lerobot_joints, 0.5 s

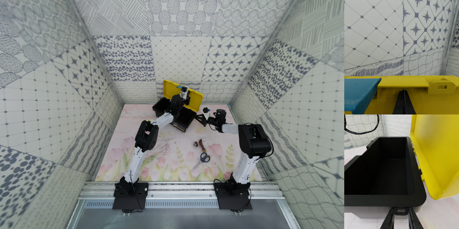R joints 1 114 61 27 -52 -22, 478 -151 123, 52 81 -27, 84 -54 -1, 19. L joints -32 138 114 32 2 2, 599 -73 280, 82 -56 12, -56 -83 0, 0. Camera -44 61 802, 63 -1 -78, -1 -100 1
{"right_j1.pos": 1.4, "right_j2.pos": 114.3, "right_j3.pos": 60.5, "right_j4.pos": 27.1, "right_j5.pos": -52.1, "right_j6.pos": -21.7, "right_grip.pos": 22, "left_j1.pos": -31.8, "left_j2.pos": 138.4, "left_j3.pos": 113.5, "left_j4.pos": 32.2, "left_j5.pos": 2.2, "left_j6.pos": 1.6, "left_grip.pos": 0}

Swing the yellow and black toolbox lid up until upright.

{"right_j1.pos": 1.4, "right_j2.pos": 114.3, "right_j3.pos": 60.5, "right_j4.pos": 27.1, "right_j5.pos": -52.1, "right_j6.pos": -21.7, "right_grip.pos": 0, "left_j1.pos": -32.2, "left_j2.pos": 141.8, "left_j3.pos": 118.2, "left_j4.pos": 29.3, "left_j5.pos": 1.2, "left_j6.pos": 1.4, "left_grip.pos": 0}
